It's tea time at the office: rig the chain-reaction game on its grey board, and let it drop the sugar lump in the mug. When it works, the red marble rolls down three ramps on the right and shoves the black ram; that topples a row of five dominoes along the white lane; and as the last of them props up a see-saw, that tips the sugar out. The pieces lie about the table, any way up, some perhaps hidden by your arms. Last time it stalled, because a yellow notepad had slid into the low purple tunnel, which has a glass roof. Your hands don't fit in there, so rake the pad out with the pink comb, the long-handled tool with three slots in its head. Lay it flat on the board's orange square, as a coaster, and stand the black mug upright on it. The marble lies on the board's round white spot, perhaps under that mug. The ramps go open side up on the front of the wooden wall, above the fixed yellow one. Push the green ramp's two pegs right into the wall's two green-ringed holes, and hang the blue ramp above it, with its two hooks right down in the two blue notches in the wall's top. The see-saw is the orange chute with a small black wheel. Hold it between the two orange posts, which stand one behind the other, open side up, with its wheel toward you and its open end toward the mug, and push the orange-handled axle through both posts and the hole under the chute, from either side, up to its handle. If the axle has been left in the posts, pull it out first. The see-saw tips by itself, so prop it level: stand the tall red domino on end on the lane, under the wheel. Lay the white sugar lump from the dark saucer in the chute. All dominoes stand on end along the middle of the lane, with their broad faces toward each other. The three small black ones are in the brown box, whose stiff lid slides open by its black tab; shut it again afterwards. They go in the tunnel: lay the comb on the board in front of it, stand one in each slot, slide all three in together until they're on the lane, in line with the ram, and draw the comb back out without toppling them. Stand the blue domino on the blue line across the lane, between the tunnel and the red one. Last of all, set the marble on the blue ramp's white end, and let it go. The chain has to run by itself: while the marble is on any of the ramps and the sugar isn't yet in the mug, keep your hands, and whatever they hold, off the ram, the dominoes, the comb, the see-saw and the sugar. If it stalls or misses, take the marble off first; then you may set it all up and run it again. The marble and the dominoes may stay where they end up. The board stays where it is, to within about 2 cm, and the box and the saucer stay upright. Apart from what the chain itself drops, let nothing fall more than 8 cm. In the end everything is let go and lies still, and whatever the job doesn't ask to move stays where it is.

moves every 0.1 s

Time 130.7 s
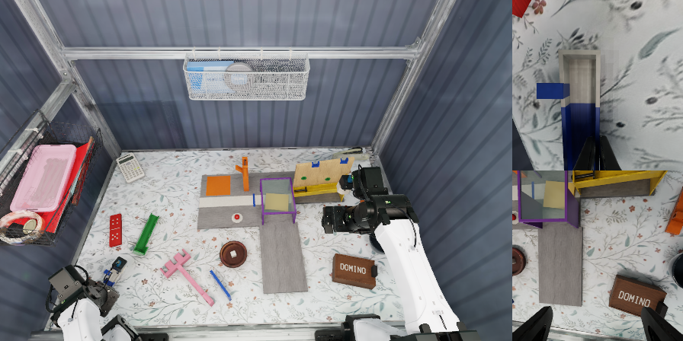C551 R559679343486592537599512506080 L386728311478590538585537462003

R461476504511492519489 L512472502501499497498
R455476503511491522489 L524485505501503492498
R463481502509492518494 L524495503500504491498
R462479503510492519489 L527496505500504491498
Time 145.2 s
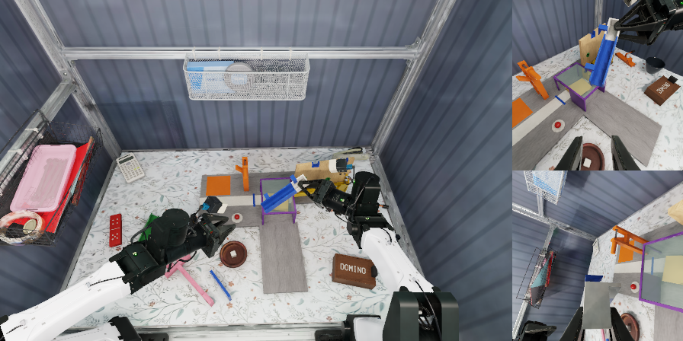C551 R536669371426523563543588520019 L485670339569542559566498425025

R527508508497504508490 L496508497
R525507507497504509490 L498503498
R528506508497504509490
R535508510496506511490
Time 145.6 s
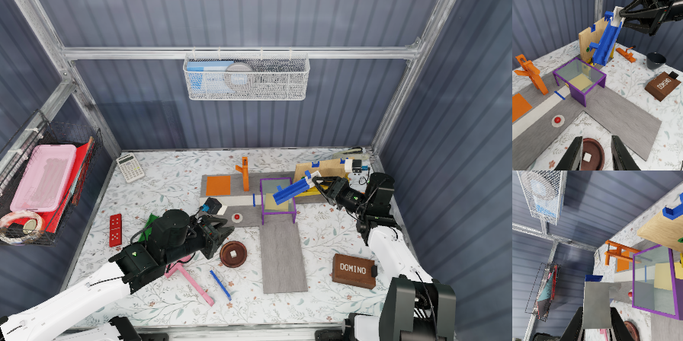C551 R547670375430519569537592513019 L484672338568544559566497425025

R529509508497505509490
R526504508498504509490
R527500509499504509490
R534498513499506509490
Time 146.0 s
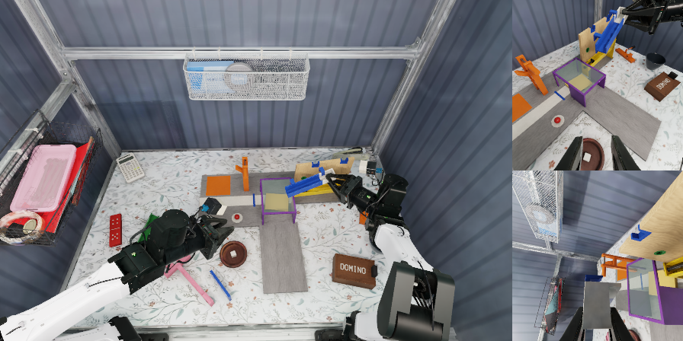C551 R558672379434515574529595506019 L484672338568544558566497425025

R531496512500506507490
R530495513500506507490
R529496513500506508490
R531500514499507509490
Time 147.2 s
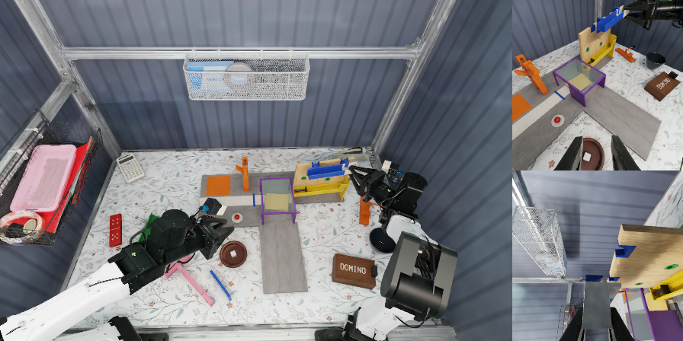C551 R577675389445512583514599495019 L484672338568544558566497425025

R507503508501502500490
R507505508500503501490
R507504507
R505503505
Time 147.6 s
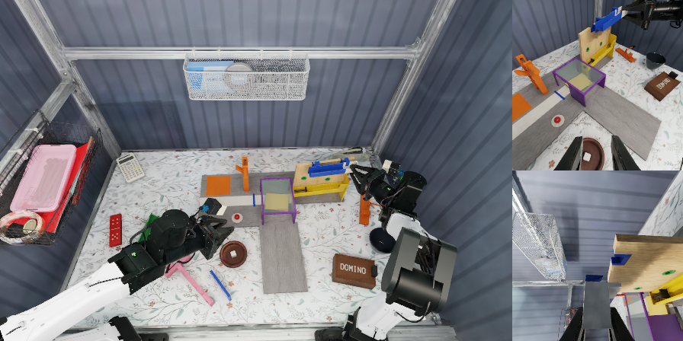C551 R578676391446512583512599494019 L484672338568544558566497425025

R504501503
R503500502
R503501502
R503501502
R503501501
R502501501
R502501501
R503501501
R502501501
R502501501
R502501501
R502501501
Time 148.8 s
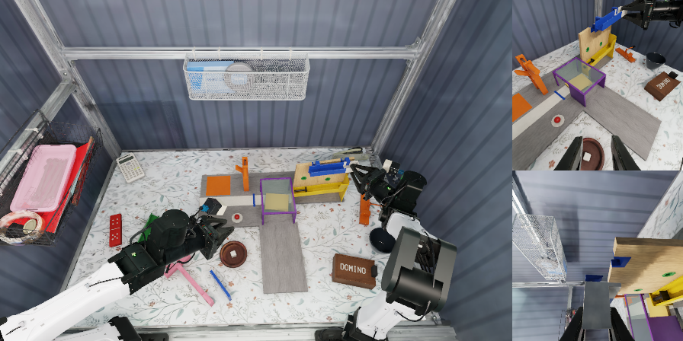C551 R578676392446512584512599494019 L484672338568544558566497425025

R501503506
R500505510501500498490
R499506513
R498504511
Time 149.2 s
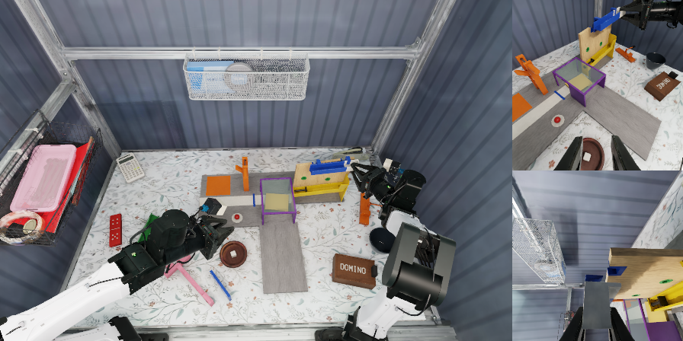C551 R580678394447512584512599494019 L484672338568544558566497425025

R497503509502499497490
R498502508502500497490
R500502509502500498490
R500501510
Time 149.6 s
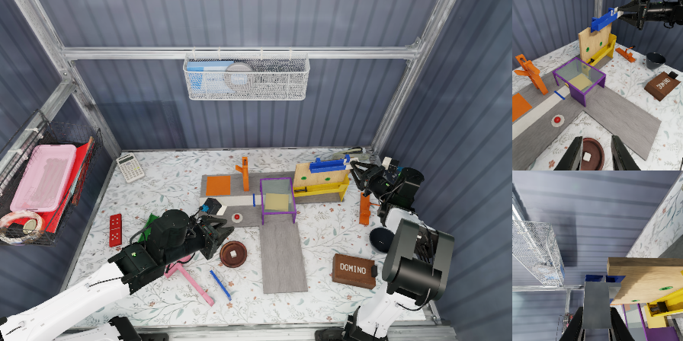C551 R580678397448512584513599494019 L484672338568544558566497425025

R499501508
R498500505
R497500502
R496500501
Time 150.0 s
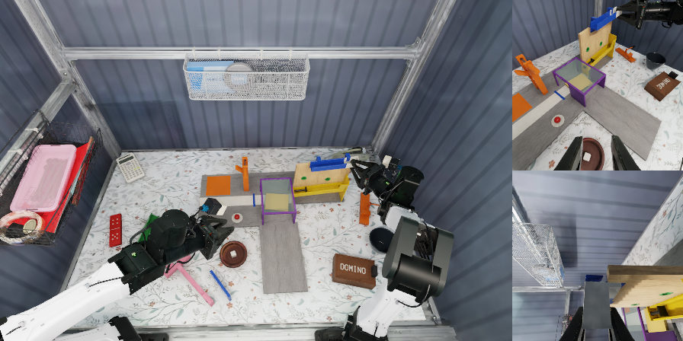C551 R581678398448512585513599495019 L484672338568544558566497425025

R496501501
R496501501
R496501501
R496501501
R497501501
R497501500
R498501500
R498501500
R498501500
R498501500
hold
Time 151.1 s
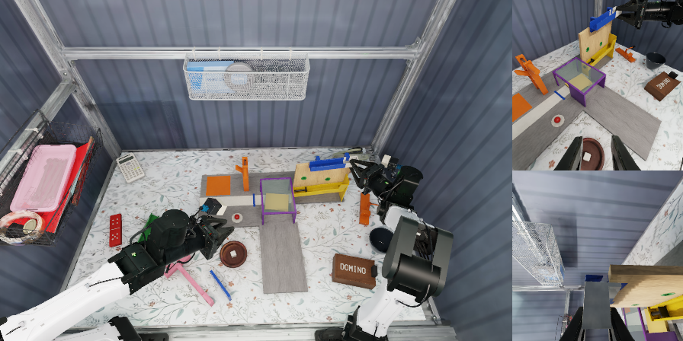C551 R580678398448511584514599495019 L484672338568544558566497425025

hold
hold
hold
hold
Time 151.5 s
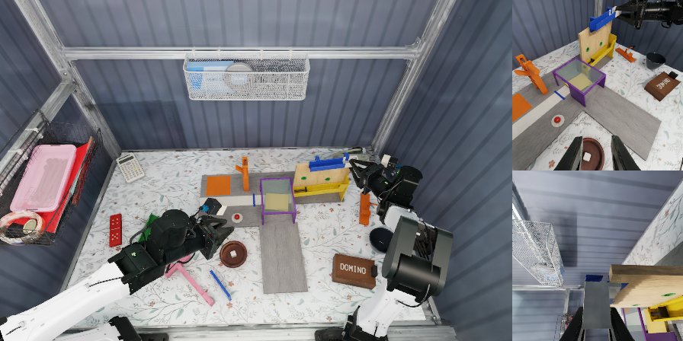C551 R580678398448511584514599496019 L484672338568544558566497425025

hold
R499504503500500499490
R498507506
R497515504
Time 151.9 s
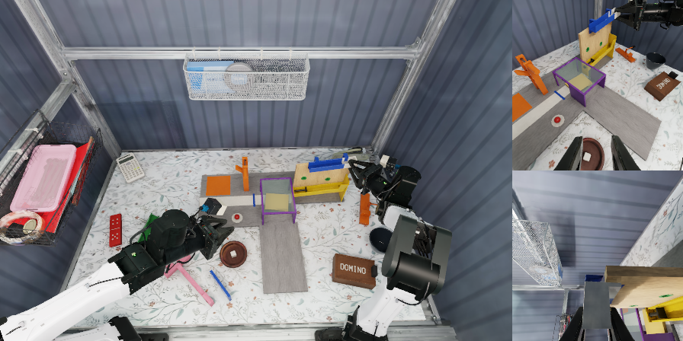C551 R579679399447512584515599496019 L484672338568544558566497425025

R497519501499500500490
R499514499
R499515497
R499516497
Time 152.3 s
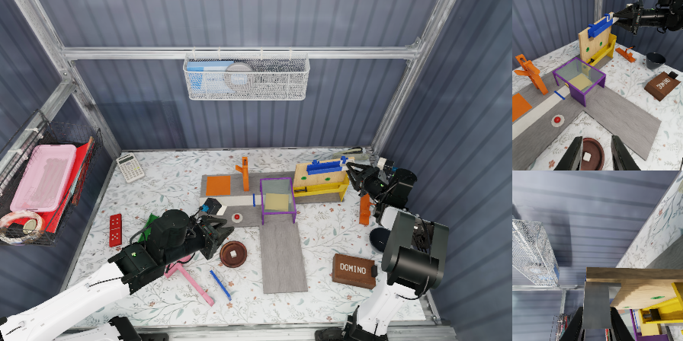C551 R579684400447512584515599495019 L484672338568544558566497425025

R499518497498500500490
R500518497
R499517496497500501490
R499517496496500501490
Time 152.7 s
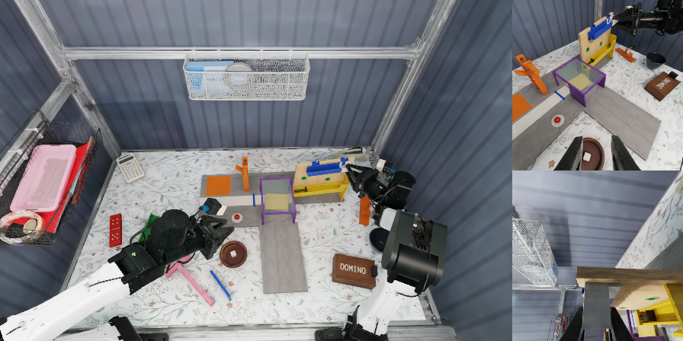C551 R579686400447511584516599497019 L484672338568544558566497425025

R499517496496500502490
R499516496495500502490
R500510499497500501490
R501504501498500501490
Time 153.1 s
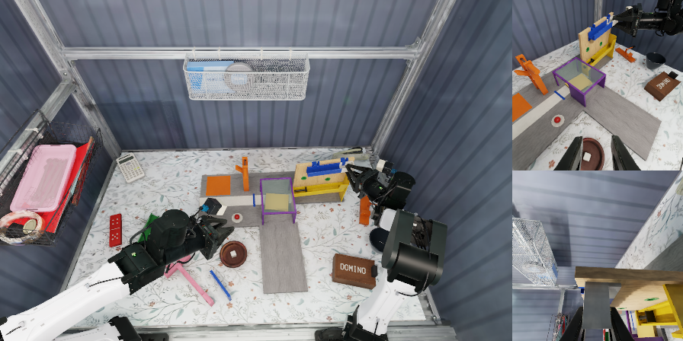C551 R579686400447511584516599498019 L484672338568544558566497425025

R501505501
R500505501
R501505501
R501505501
R501505501
R501505501
R501505501
R500505501
R500505501
R500504501
R500504501
R500504501
R500504501
R500505501498500501536
R500504500498500501536
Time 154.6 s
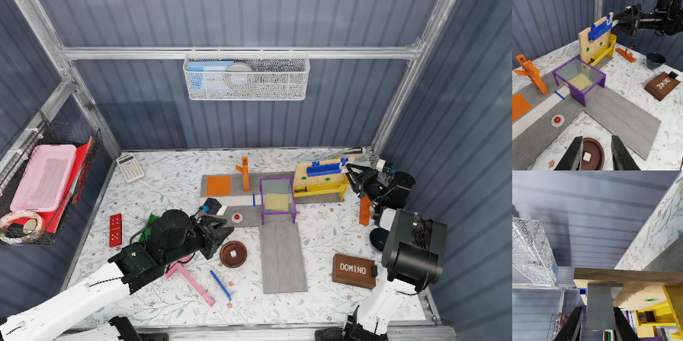C551 R579687400447511584516599497039 L484672338568544558566497425025

R500504500498500501528
R499498498
R499496498
R499495499
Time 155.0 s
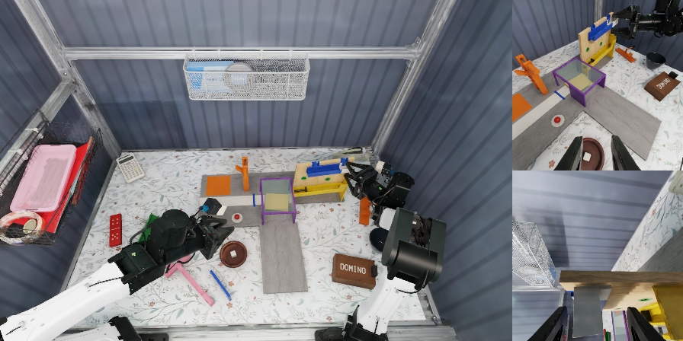C551 R579689400447512584515599495053 L484672338568544558566497425025

R499495498 L491505502498492499500
R500495498 L482509503496484498500
R500492484 L473513503495477497500
R501489470503498499500 L468513504494472496500
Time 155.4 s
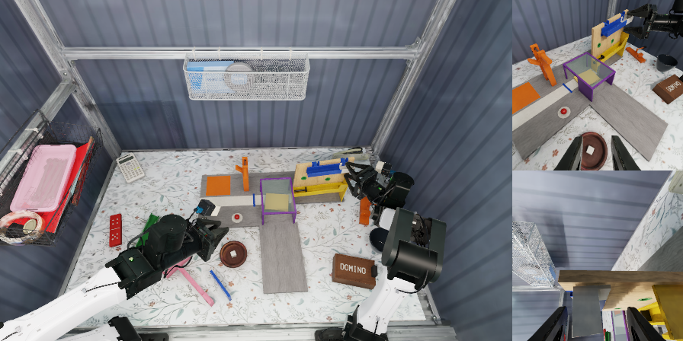C551 R579689400447513584515599495053 L480674338563545564573495432025

R501492465502499499500 L466515502493470496500
R502490467503500499500 L463517502492469497500
R501489478503500499500 L461519502492468498500
R499490486503499499500 L459520502492468498500
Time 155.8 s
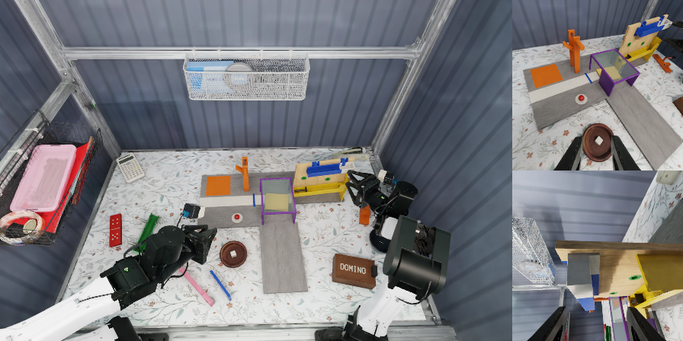C551 R579690392448514584514599492053 L470678338543547577590487457025

R499489491504498499500 L460525501491468500500
R499488491504499498500 L460530501490468502500
R499488491504499498500 L463524501491469501500
R499488492504499498500 L464518501493469499500
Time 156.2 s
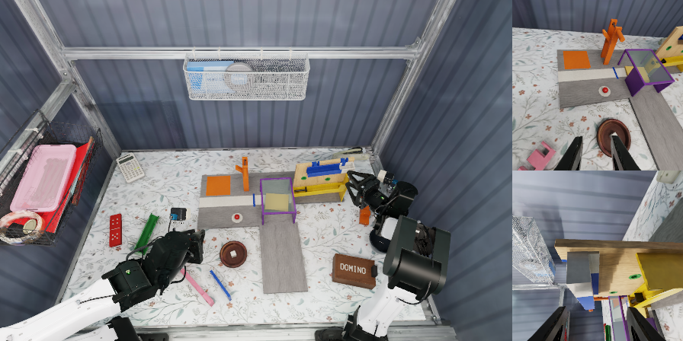C551 R579690392447514584514599492053 L460684339522553582597483485025

R499488492504499499500 L462516501493469499500
R499488492504499499500 L461514501494469499500
R499488492504499499500 L461514501494469499500
R499488492504499499500 L462512500494470499500
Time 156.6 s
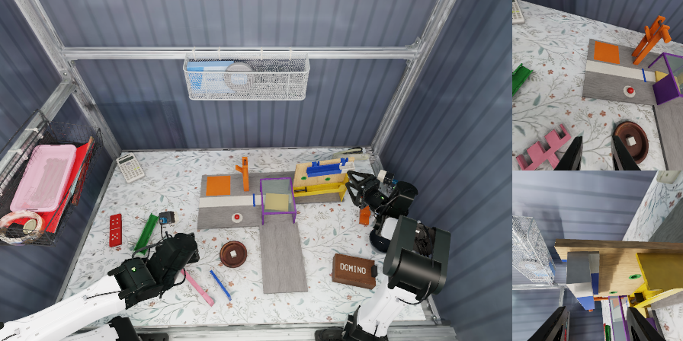C551 R579690392447514584514599492053 L451690339501559581597480513025

R499488492504499499500 L462511500495470499500
R499488492504499499500 L462510499495470499500
R500488493504499499500 L462511498495470499500
R501491496503499499500 L462511498495470499500
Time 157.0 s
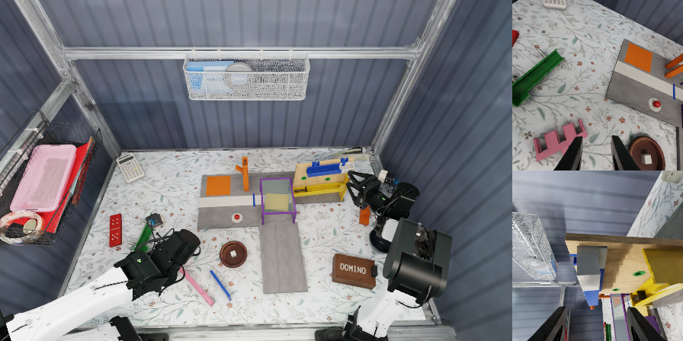C551 R579688391447512584515599495053 L442694339483565574589478540025

R500495498 L462510498495470499500
L462510497494471500500
L464511496493471499500
L466513494492472499500
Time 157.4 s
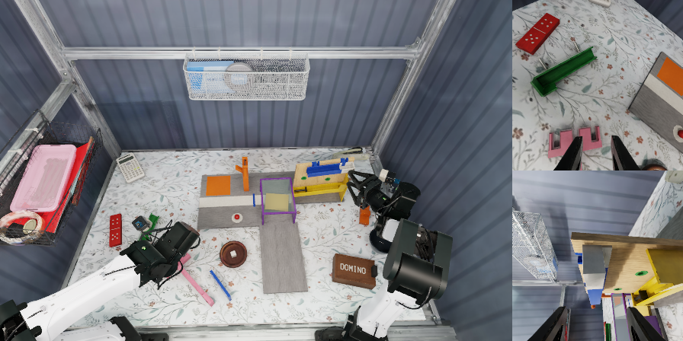C551 R579687390447512584515599496053 L433699340466571562573478564025

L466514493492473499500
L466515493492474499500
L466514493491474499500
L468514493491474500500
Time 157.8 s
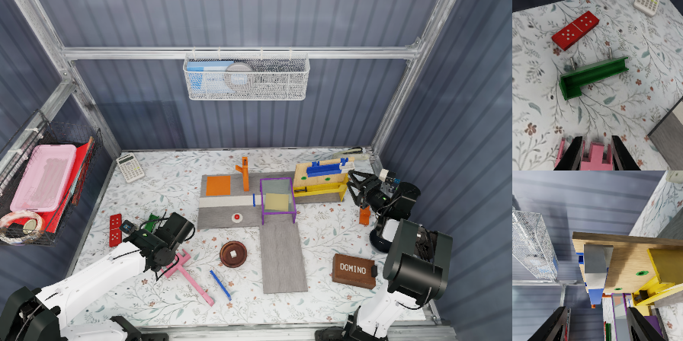C551 R579687390447512584515599496053 L423703340454575547552480583025

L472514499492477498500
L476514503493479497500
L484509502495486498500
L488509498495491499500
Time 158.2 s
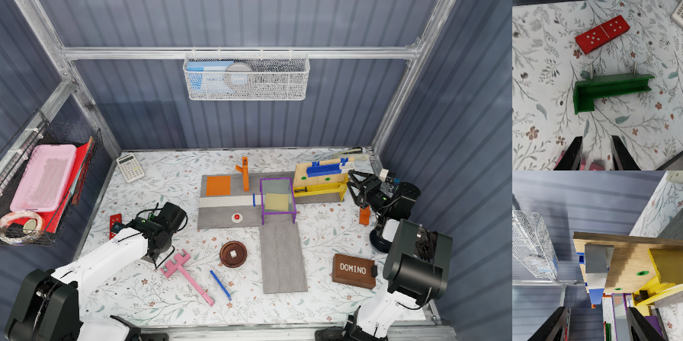C551 R579687390447512584515599496053 L416707342449579534533482592025

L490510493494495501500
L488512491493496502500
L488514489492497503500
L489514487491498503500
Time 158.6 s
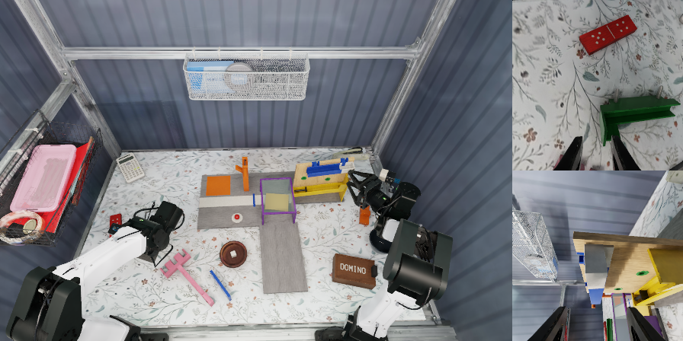C551 R579687390446512584515599496053 L414710342449580531528482594025

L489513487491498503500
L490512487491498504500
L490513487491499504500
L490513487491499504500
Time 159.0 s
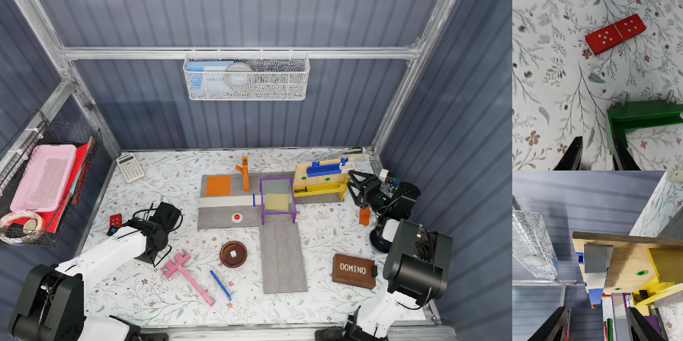C551 R579687390446512584515599496053 L412712341449581528526483595025

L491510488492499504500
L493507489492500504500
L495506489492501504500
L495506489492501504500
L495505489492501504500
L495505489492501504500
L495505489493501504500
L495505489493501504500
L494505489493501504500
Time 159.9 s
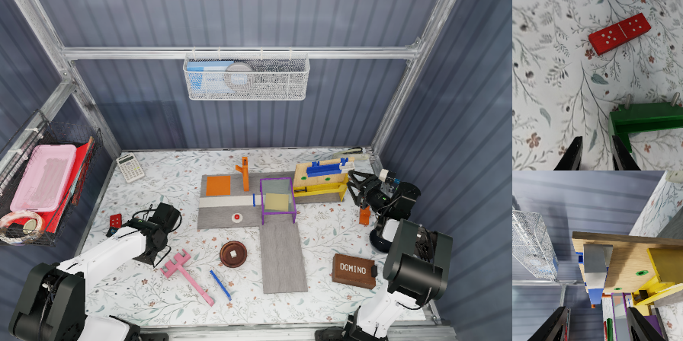C551 R579687390446512584515599496053 L412713341449581527525484596025

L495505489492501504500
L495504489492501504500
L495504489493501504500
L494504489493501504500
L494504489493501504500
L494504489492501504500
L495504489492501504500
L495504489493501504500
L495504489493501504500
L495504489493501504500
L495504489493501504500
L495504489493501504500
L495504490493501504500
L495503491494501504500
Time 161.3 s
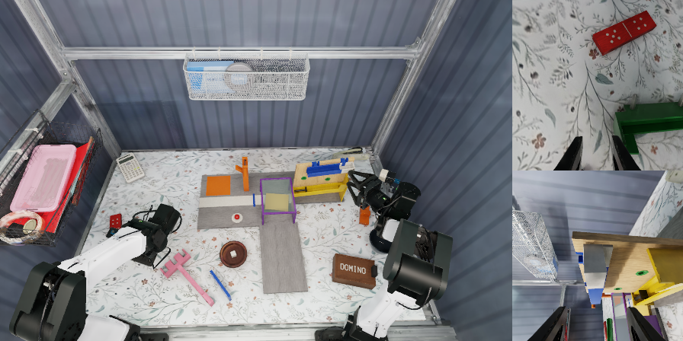C551 R579687390446512584515599496053 L411714340448582524525488596025

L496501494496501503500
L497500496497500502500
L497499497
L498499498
